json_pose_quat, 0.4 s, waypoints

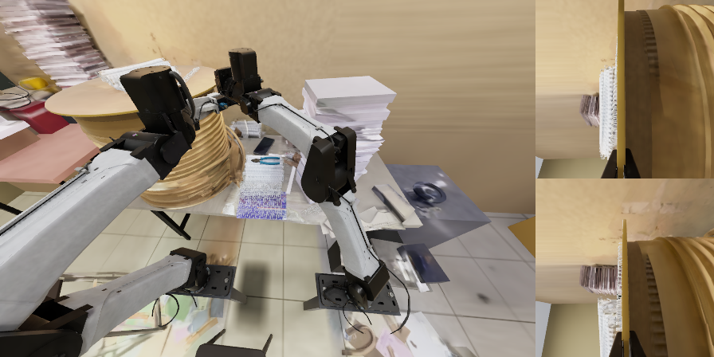R 515 215 404, 72 69 0, -1 1 -100, 5. L 349 275 408, 89 45 -2, -2 0 -100, 5. Camera -66 -4 566, 66 8 -74, 7 -100 -3
{"right": {"position": [0.515, 0.215, 0.404], "rotation": [0.651, -0.648, 0.284, -0.274], "gripper": 0.005}, "left": {"position": [0.349, 0.275, 0.408], "rotation": [0.600, -0.606, 0.378, -0.362], "gripper": 0.005}}

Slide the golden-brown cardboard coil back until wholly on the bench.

{"right": {"position": [0.535, 0.191, 0.414], "rotation": [0.652, -0.629, 0.300, -0.299], "gripper": 0.000}, "left": {"position": [0.366, 0.248, 0.417], "rotation": [0.587, -0.578, 0.397, -0.405], "gripper": 0.000}}
